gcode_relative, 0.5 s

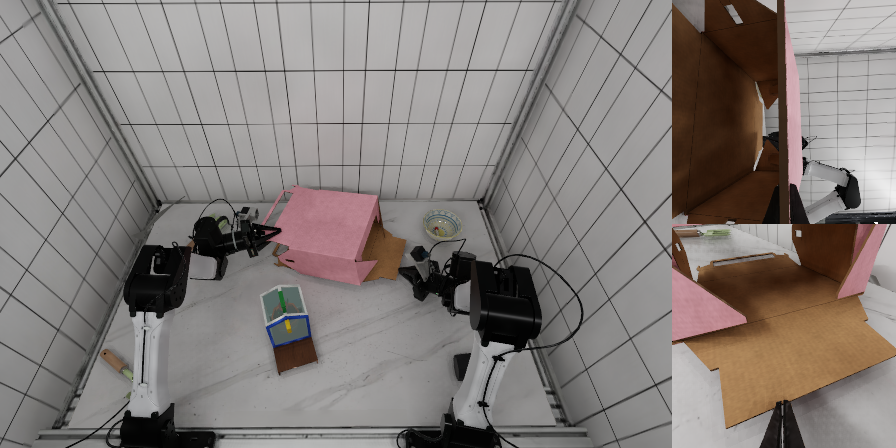R 430 -248 43, 61 70 -39, 76 -65 2, 0. L 513 114 123, 27 -96 -1, -2 -1 100, 3. Camera -130 -64 898, 66 1 -75, 0 -100 -1

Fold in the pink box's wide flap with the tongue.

T1 G91 G1 X0.4 Y-0.7 Z0.2
T2 G91 G1 X-0.5 Y0.4 Z-0.5 A0.1 B-0.2 C0.1 S0.0
